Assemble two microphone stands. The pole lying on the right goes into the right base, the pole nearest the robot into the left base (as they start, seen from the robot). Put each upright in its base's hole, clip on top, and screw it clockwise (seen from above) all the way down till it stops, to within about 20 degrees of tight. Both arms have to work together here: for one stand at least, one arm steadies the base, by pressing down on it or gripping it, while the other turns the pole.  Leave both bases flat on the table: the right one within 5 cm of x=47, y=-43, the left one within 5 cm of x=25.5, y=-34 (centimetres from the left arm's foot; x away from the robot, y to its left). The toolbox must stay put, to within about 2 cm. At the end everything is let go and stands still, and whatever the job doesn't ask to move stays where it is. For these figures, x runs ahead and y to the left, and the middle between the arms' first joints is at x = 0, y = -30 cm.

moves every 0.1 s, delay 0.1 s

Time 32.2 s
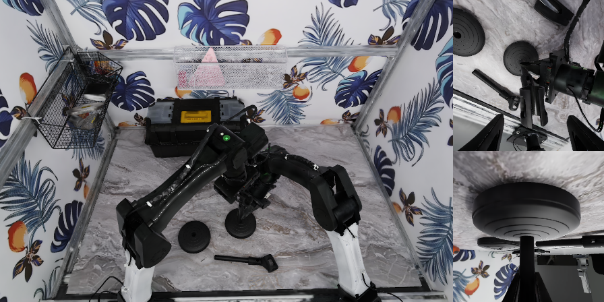C550 R513702345449572452569500428016 L510664347516598514571479567067

R503502498 L500524503493500508500
R503502498 L499517502495500506500
R502502498 L497515501495499505493
R502502498 L496513499496500505493
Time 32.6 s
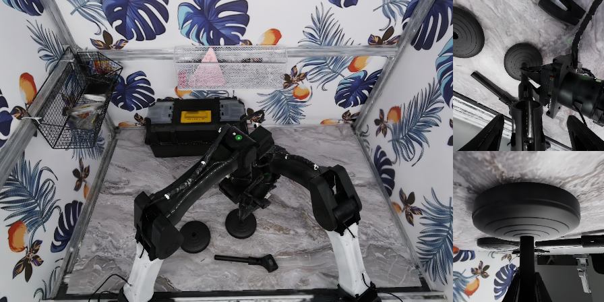C550 R513702345450572452569500428016 L512670349510599508572487568065

R502502498 L496514499496500505500
R502502498 L496514500496500505500
R502502498 L496514499496500505500
R502502498 L495511499496500505500
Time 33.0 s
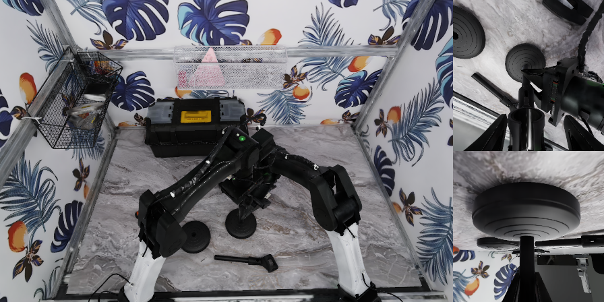C550 R513702345450572452569500428016 L512674349507600506572491568060

R502502499 L495510499496500505500
R501502499 L495510499496500505500
L495509498496500504500
L494507498497500504500
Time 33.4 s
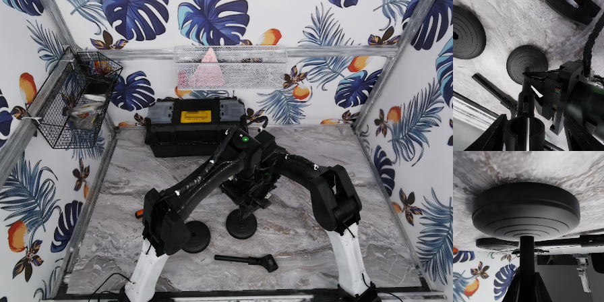C550 R513702345450572451569499428016 L512676350505600503573494568060

L494504498498500503500
L494503498498500503500
L494503498498500503500
L494503498498500503500
L495503498498500503500
L495503499498500502500
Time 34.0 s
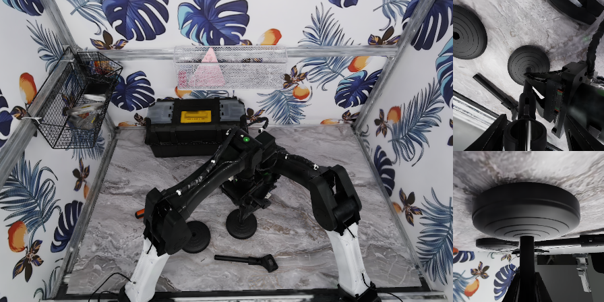C550 R513702345450572451569499428016 L512677349504600502573496569060

L495503499
L496503499
L496503499
L496503499
L496503499
L496503499
L496503499
L496502499
L497502498
L497502498
L498502498
L498502498
L498502498
L498502498
L498502499
L498501499
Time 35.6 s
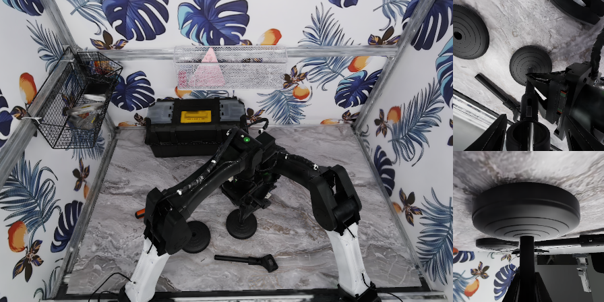C550 R513702345450572451569498428016 L512678349503600501573497569060

L498501499
L499501499
L499501498499500501460
L498501498499500501460
L499501500500500501460
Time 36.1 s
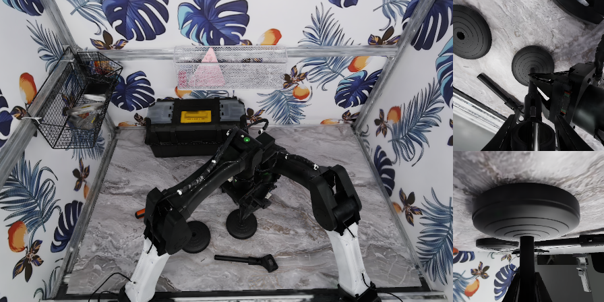C550 R514702345450572451569498428016 L511678348502600500573499568038

L502501503501500499466
L502500503501500499466
L502500503501500499466
L502500502
L502501502
L502500503
L502500503
L502501502
L502501502
L502500502
L502501502
L502500502
L502500503
L502501503
L502501503
L502500502
L502501502
L502500502
L502501503
L502501503
L502500503
L502500502
L502500502
L502501502
L502500503
L502500502
L502500502
L502500502
L501502501500500500490
L500503500499500501490
R501501501501500500514 L500503500
R501501501501499500514 L500503500
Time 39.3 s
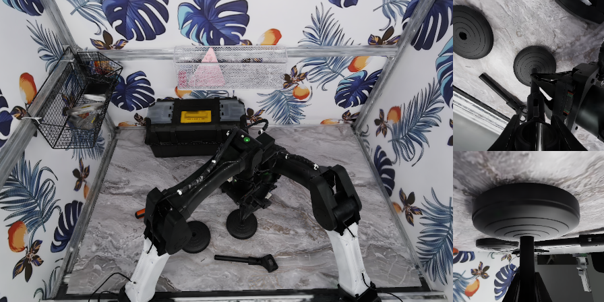C550 R514703345451572451569498428016 L511678348501600500573499568034

R506501507505499502523 L500503500
R507494511508498507512 L500503500
R511487518515497512506 L500503500
R512483524521497516500 L500503500
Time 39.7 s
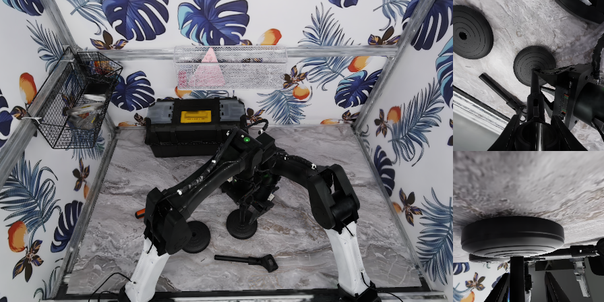C550 R518708345457575450570494429039 L511678348501600500573499568034

R508479521527495519500 L500503500
R500472518532494521500 L500503500
R493469515535493523486 L500503500
R490470515536493523486 L500503500
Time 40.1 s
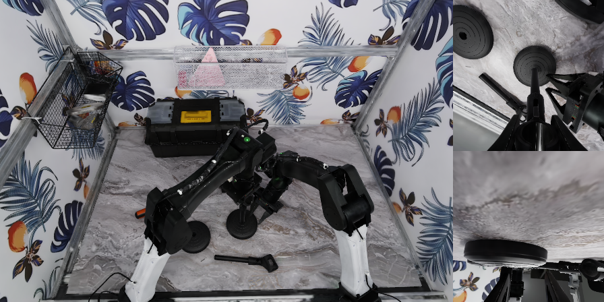C550 R526710346454579460573508432036 L511678348501600500573499568034

R489473516536493523483 L500503500
R489474517536493522490 L500503500
R488473518536493522486 L500503500
R487471519535494522491 L500503500
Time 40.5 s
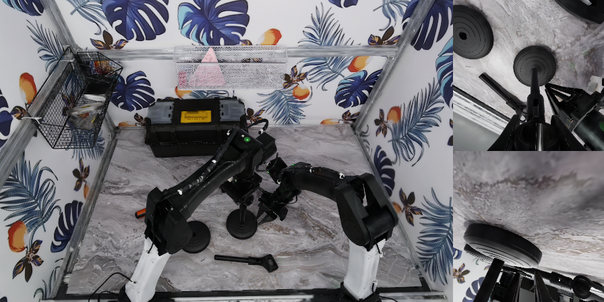C550 R528710344447581475575531442014 L511678348501600499573499568034

R484469520535494522489 L500503500
R481469521535493522495 L500503500
R478468520536493522500 L500503500
R476468519538492522500 L500503500
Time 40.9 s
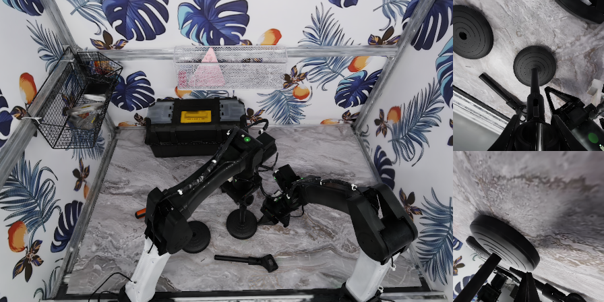C550 R529712343440579490573549453000 L511678348501600499573499568034

R474467518538492522500 L500503500
R472465518539492522500 L500503500
R470464518535492521500 L500503500
R471463517531493519500 L500503500
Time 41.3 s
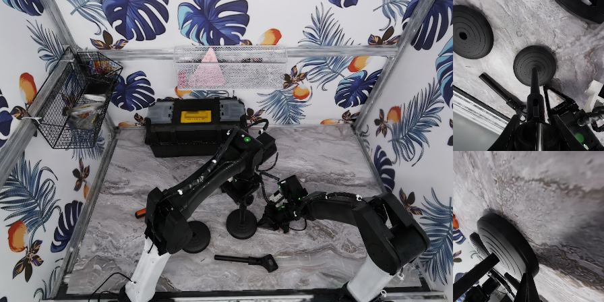C550 R528714343433574505569564467000 L511678348501600499573500568034

R473466516525493516500 L500503500
R477469513520494514500 L500502501
R481474511515494512500 L500502501
R483478510513495512500 L500502500
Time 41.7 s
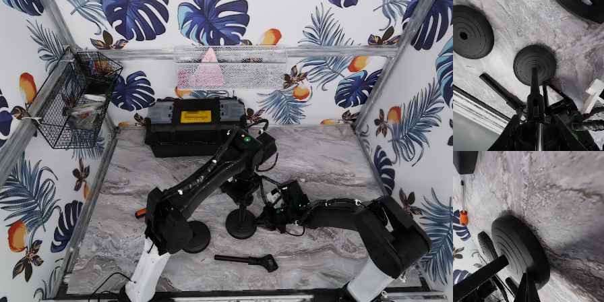C550 R525714344429569513566572478000 L511678348501600499573500568034

R485485508511495511500 L500503500
R487492505510495510500 L500503500
R492503499505496506500 L500503500
R497511494502497502500 L501503501
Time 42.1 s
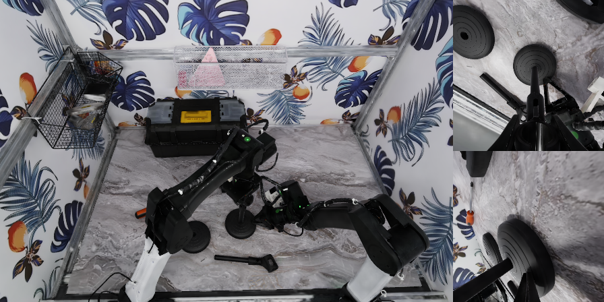C550 R523713346426565516563576482000 L511678348501600499573500568034

R500513491 L501503501
R505518487497498497500 L501502501
R508523484494499495500 L501502501
R510526482492499493500 L502503501
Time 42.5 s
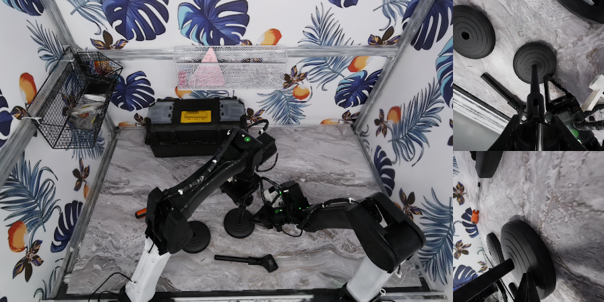C550 R522713347423562517560579486000 L510678348500600499573501568034

R512529481491500492500 L502502501
R513531479491500491500 L501502502
R514533478490500490500 L501502502
R516535477489501489500 L501502502
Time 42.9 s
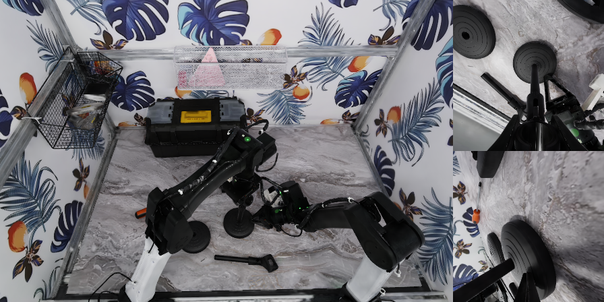C550 R522713347423561517559579486000 L510678348500600498573501568034

R517538476488501488500 L502502501
R518540474487501487500 L502502501
R518539474488501487500 L502503501
R518537475488501488500 L501502502
R518537475488501488500 L501502502
R518537475488501488500 L501502502
R518537475488501488500 L502502501
R518537475488501488500 L502502501
R518537475488501488500 L502502501
R518537475488501488500 L501502502
R518537475488501488500 L501502502
R518537475488501488500 L501502501
R518537475488501488500 L501502501
R518537475488501488500 L501502501
R519537475488501487500 L501502501
R519537475488501487500 L494503504498500498490
R518537475488501487500 L488504508496499497490
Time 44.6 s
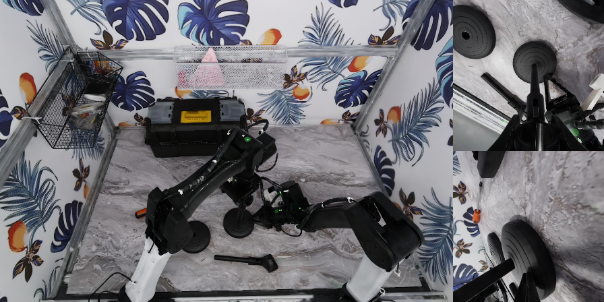C550 R522713347422561517559580487000 L510678348500600498573501568034

R519537475488501487500 L489505507497499497490
R519537475488501488500 L492504506
R518537475488501488500 L495504503
R518537475488501487500 L497504502
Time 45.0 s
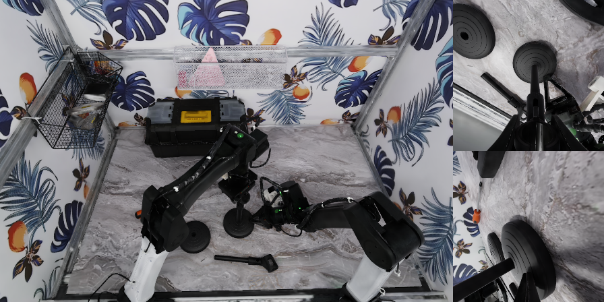C550 R522713347422561517559580487000 L508678349505600495572500569034

R519537475488501487500 L497504501500503502490
R519537475488501487500 L498504501500505501490
R519537475488501487500 L499504501500511501490
R519537475488501487500 L500504502501516500490
R519537475488501487500 L500504502501523500490
R518537475488501487500 L501504503501527499490
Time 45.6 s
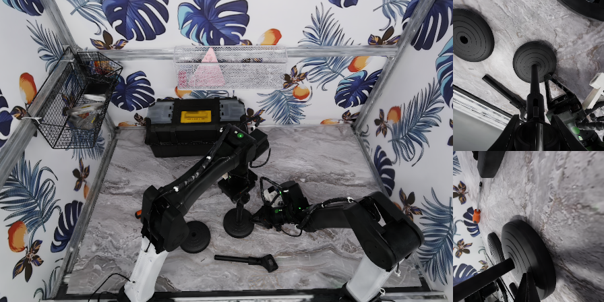C550 R522713347422561517559580487000 L508678349505600495577499563034

R519537474488501487500 L501504502502530499490
R519537475488501487500 L502503503502532499490
R519537475488501487500 L502503503502532499490
R519538474488501487500 L503503503502533499490
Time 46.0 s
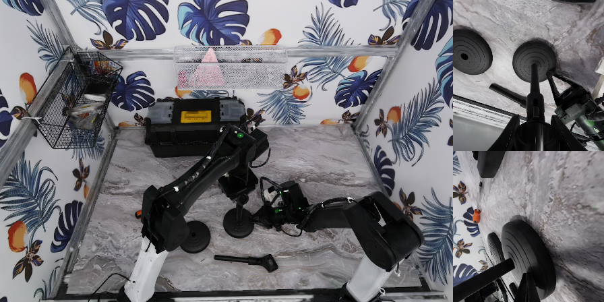C550 R522713347422561517559580487000 L509678349505600494591498542034

R518537475488501487500 L504503503503533499490
R519537475488501487500 L504503502504534499490
R519537475488501487500 L504503503504534499490
R519537475488501487500 L500500500500500500490
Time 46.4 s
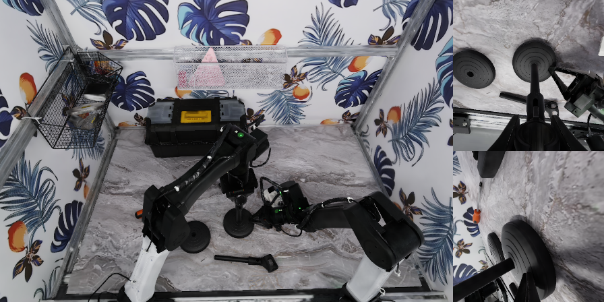C550 R522713347422560517559580487000 L509678349504600494599497515034

R519537474488501487500 L500500500500500500490
R519537475488501487500
R519538474488502487500
R519538474488502487500
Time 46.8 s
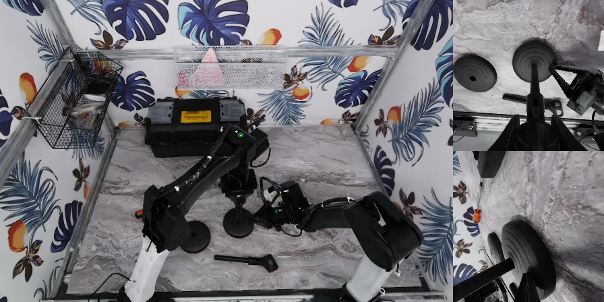C550 R522713347422560517559580487000 L509678349504600494599496511034

R519538474488501487500 L503502505501500499490
R519538475487501487500 L505505509502500498490
R519539474487501487500 L506504508502500498490
R519538474488501487500 L506504507503501499490
R519537474488502487500 L507504506504501499490
R519537474488501487500 L506504507504501500490
R519538474487501487500 L505504507504502500490
R519539474487501487500 L505504507504504500490
R519538474487502487500 L506504507504510500490
R519537474488502487500 L506504506505516500490
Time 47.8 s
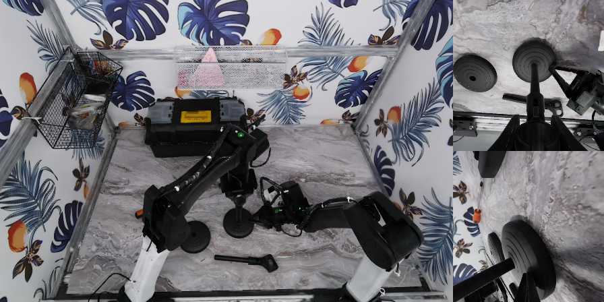C550 R522713347422560517559580487000 L509678349504600494599497511034

R519537475488501487500 L507504506505524500490
R519538474487502487500 L507504505505530500490
R519539474487502487500 L500500500500500500490
R519538474487502487500 L500500500500500500490
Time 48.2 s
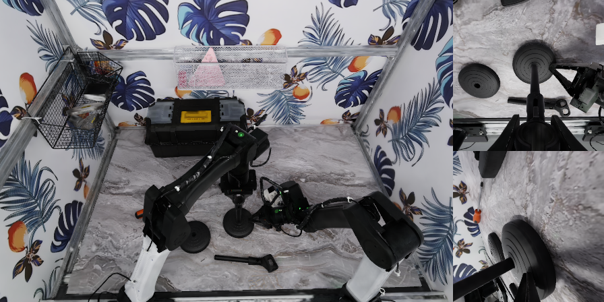C550 R522713348422560517559580487000 L509678350504600495600496498034

R520539474487502487500
R520539473487502486500
R520539473487502486500
R520540473487502486500 L503502501501499500490
R520540473486502486500 L505504503502500500490
R520540473486502486500 L507505504503500501490
R520540473486502486500 L507504504504500501490
R520540473487502486500 L507504504505500502490
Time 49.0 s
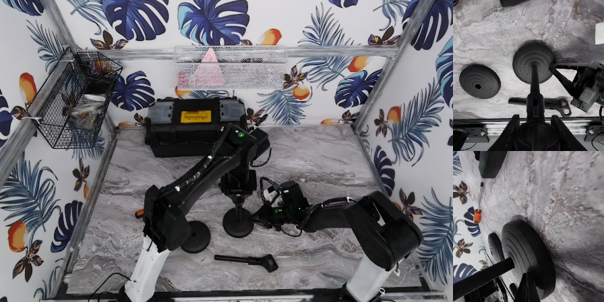C550 R522713348422560517558580487000 L509678350503600495600497498034

R520539473487502486500 L506504504505500502490
R520539473487502486500 L505504505505500502490
R520540473486502486500 L505504505505502502490
R520540473486502486500 L504504505505504501490
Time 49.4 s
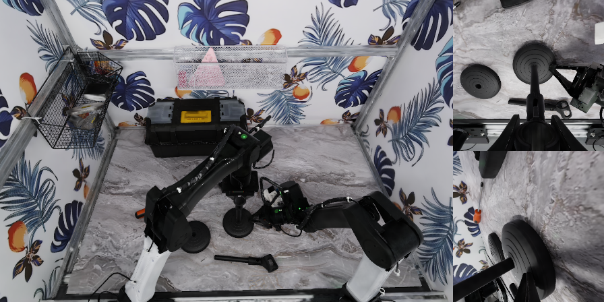C550 R522713348422560517558580487000 L510678349501600497600499498034

R520540473486502486500 L504504505504510501490
R520540473486502486500 L504505505504516501490
R520540473487502486500 L505505504504524501490
R520539473487501486500 L505505504504530501490
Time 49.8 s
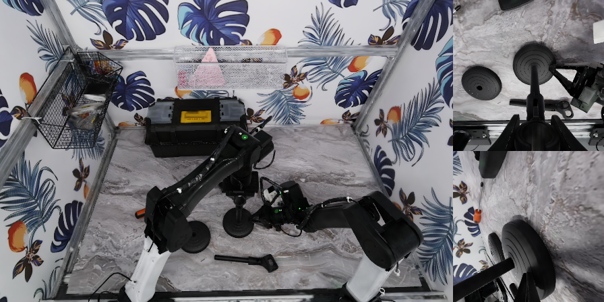C550 R522713348422560517558580487000 L510678349501600498600499493034

R520539473487502486500 L505505503503534501490
R520540473486502486500 L500500500500500500490
R520540473486502486500 L500500500500500500490
R520540473486501486500
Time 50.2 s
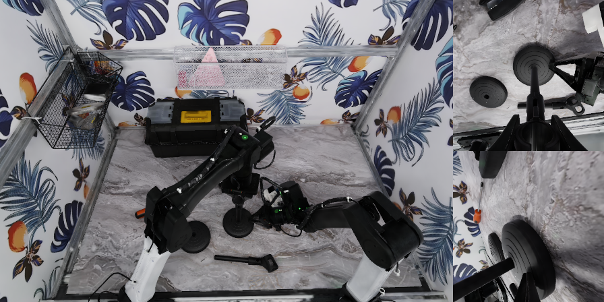C550 R522713348422560517558580487000 L510678350501600499597499477034

R520540473487502486500
R520539473487502486500
R520539473487502486500 L502502502
R520540473486502486500 L503504504501500499490
R520540473486502486500 L503504504
R520540473486501486500 L503504504502500500490
R520540473487502486500 L503504504503500501490
R520539473487502486500 L503504503503502501490
R520539473487502486500 L503504503503504501490
R520540473486502486500 L503504503502510501490
R520540473486502486500 L504504503502516501490
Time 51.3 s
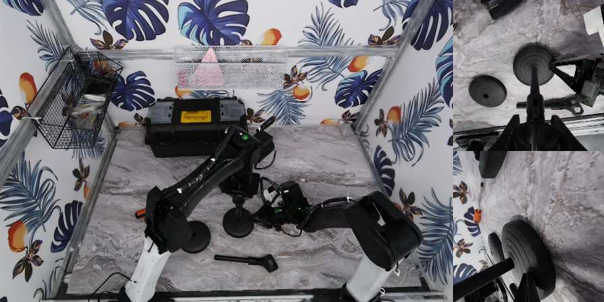C550 R522713348422560517558580487000 L511678350501600499598499478034

R520540473486502486500 L504504502502524501490
R520540473486502486500 L505504502502530500490
R520540473487502486500 L505504501502534500490
R520540473487501486500 L500500500500500500490
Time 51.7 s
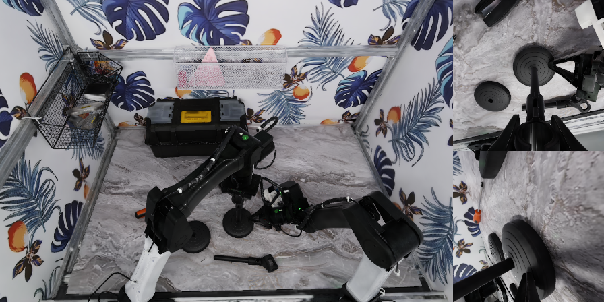C550 R522713348422560517558580487000 L511678350501600500593499463034

R520540473487502486500 L500500500500500500490
R520540473486502486500
R520540473486502486500
R520540473486502486500
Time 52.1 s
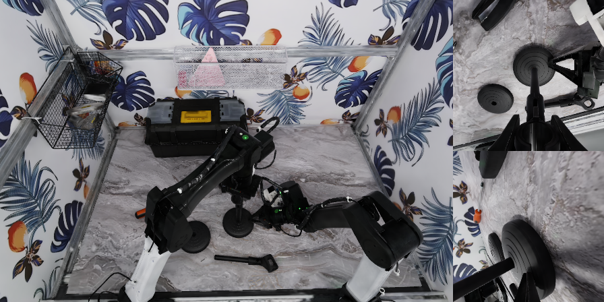C550 R521713348422560517558580487000 L511678350501600500591499460034

R520540473486502486500
R520539473486502486500
R520540473486502486500
R520540473486502486500
R520540473486502486500
R520538473487501487500 L500500500500500500504
R519537474487501487500
R515529478490501489500 L500500500500500500517
R510521482493500492500 L500500500500500500517
R506507488496499495500 L500496500501500499530
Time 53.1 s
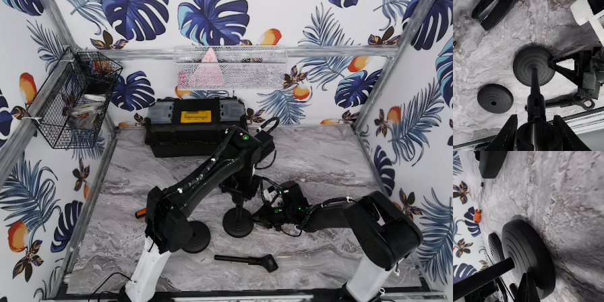C550 R521713348422560517558580487000 L511679350500600499592499460044

R502494493499498499500 L500487499503501497519
R501493493 L500485500504501496510
R501484494500498500514 L498471498508501492506
R500475496500497501509 L497456497511501489506
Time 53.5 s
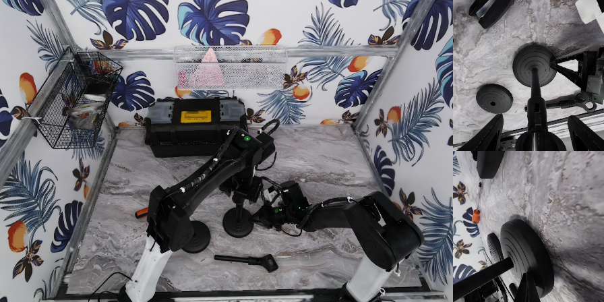C550 R522713347423561517560579486001 L511680350499600498592500461070

R500474497498497501527 L491442492515499485500
R498475498497497502519 L486434489517498483500
R495475499498496503512 L485444488514497486500
R495478499496497503515 L480456488512494488492
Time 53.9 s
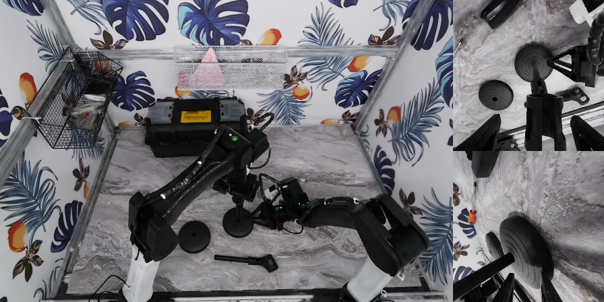C550 R523712347426566514564575481029 L507669346508599507592495462074

R495477501495497503515 L474470486509490490492
R492474505496498505508 L470478484508489491500
R491472509495498505500 L468475484509487490500
R491473509493499505500 L467474485510485489500
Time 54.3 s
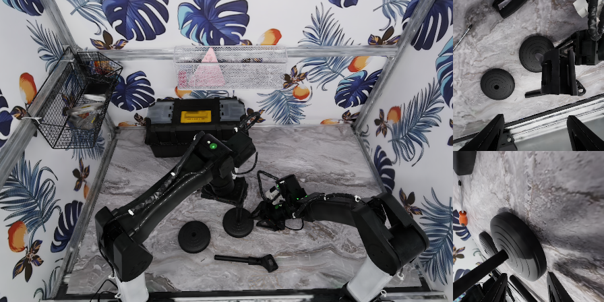C550 R525712345431572507568568473044 L500664339513599511595491469066

R491473508491499505500 L465478486509484489500
R491473507490500505500 L464480485509483490500
R490473506489500505500 L463481485508483490500
R490473505488500505500 L464482485508483491500
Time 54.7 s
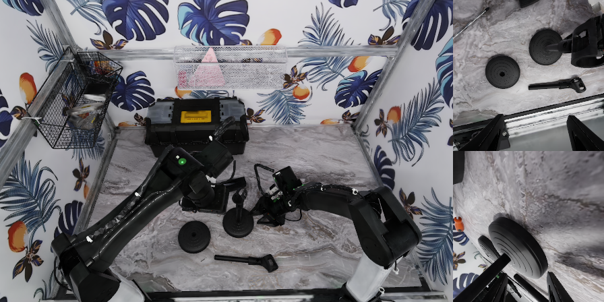C550 R525711347435576500571560463044 L488661332517597517598486484066

R489473505488500505500 L463483484508483491500
R488473504487501506500 L462484482508483491500
R487473503487501506500 L462485482508483491500
R486473502486502506500 L461485482507483491500
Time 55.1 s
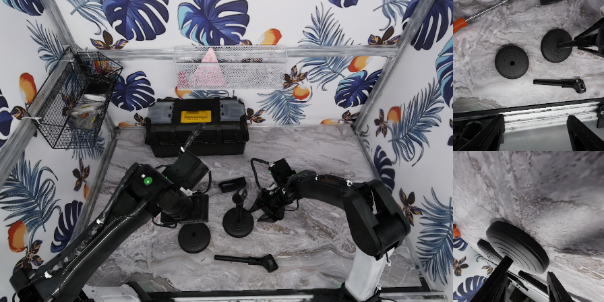C550 R525709349440579490573549453044 L477659325520595524598480501066

R485473502485502505500 L459487480506483492500
R485474502487502506500 L465489482505486494500
R484474501485503505500 L472491484504490495500
R483473500482504504500 L479493487504493496500
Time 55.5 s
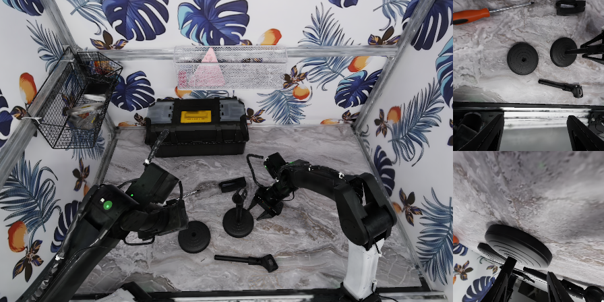C550 R524708350445581479574537444044 L466656319522592532595472516066

R481472501479505503500 L486495491501489495500
R481472500478505502500 L492495494500486493500
R482473497477506501500 L496494496498478489500
R483473495476506500500 L497493497497471487500
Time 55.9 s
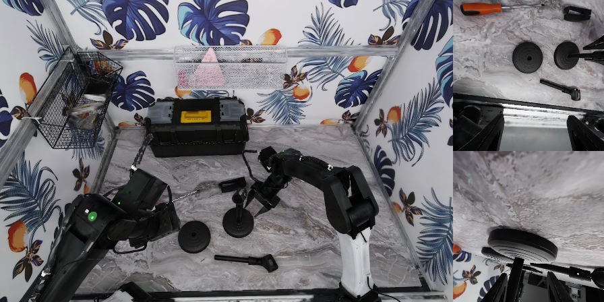C550 R522707352450580467573519435044 L462656316521592533591469528066

R480474491478506501500 L497494498496471487500
R476474488480506502500 L497494498497473487500
R474475483485505504500 L496494499499481491500
R474476484491504506500 L497493498501489494500
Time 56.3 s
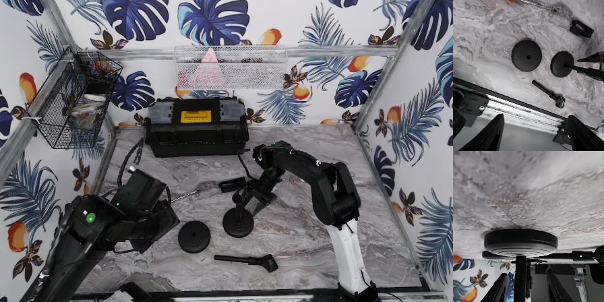C550 R520706352455576454571499429044 L461656316522592534577463552066

R475477487495503508500 L497493498502495496500
R477478491497503509500 L497493498503498497500
R478479493498503510500 L498493499503499498500
R478479493499503510500 L498493499504500498500
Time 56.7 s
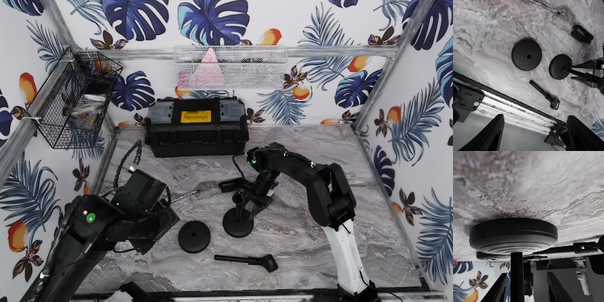C550 R517706348457575450570493429044 L461656316522592534572462558066

R478479493500503510500 L498493498504500498500
R478478495501503511500 L497493498504500498500
R479476499502502512500 L497493499504500498500
R481474500502502512500 L497493499504500498500
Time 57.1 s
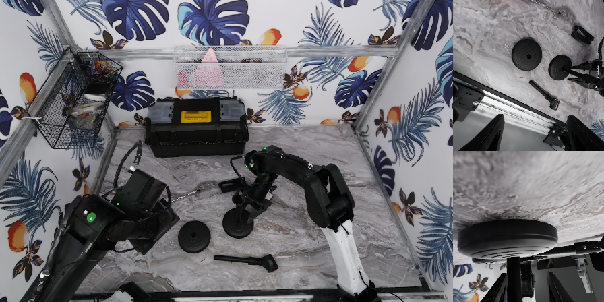C550 R515707345458574448569489428044 L461656316521592534571462559066

R481473501503502512500 L498493498504501498500
R482473501503502512500 L498493498504501498500
R482473501503502512500 L498493498504501498500
R482473501503502512500 L498493498504501498500
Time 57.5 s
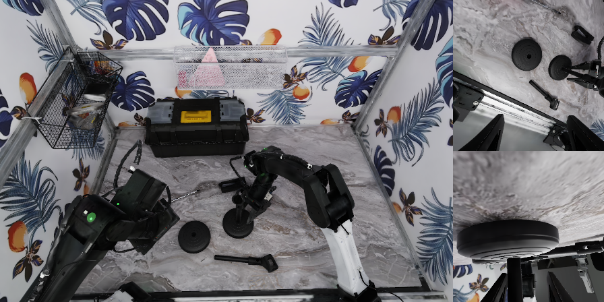C550 R515707345458574448568489428044 L461656316522592534571462559066

R482473501503501512500 L498493498504501498500
R483473501503501513500 L498494499504501499500
R483473502503501513500 L499495500
R483473502503501513500 L499496501
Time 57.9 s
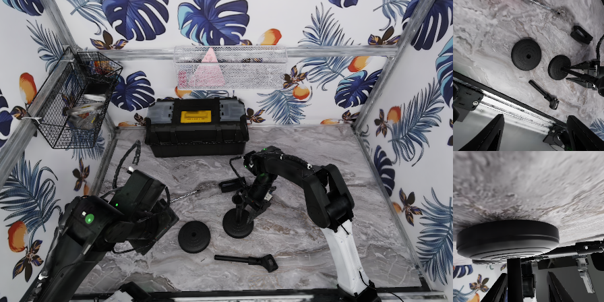C550 R515707345458574448568489428044 L461655316522591534571461559066

R483473502503501513500 L499497501
R483473502503501512500 L499498502
R483473502503501512500 L500498502
R484474502503501512500 L500498502
